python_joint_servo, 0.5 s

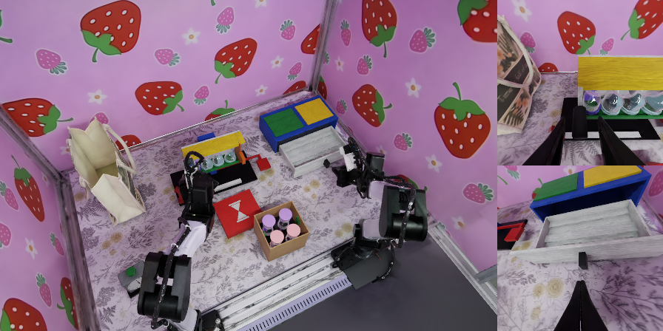R joints -34 69 17 9 -36 -12, 284 -381 63, 81 14 -56, 1 -98 -22, 0. L joints -34 90 49 19 -27 -11, 418 122 178, 94 -7 -35, -7 -100 0, 45. Camera -185 196 1096, 50 -24 -83, -43 -90 -1
right.servo_j([-0.597, 1.207, 0.288, 0.162, -0.622, -0.217])
right.gripper.move(0.000)
left.servo_j([-0.587, 1.575, 0.847, 0.330, -0.479, -0.192])
left.gripper.move(0.045)

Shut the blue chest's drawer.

right.servo_j([-0.484, 1.499, 0.405, 0.447, -0.361, -0.246])
left.gripper.move(0.046)
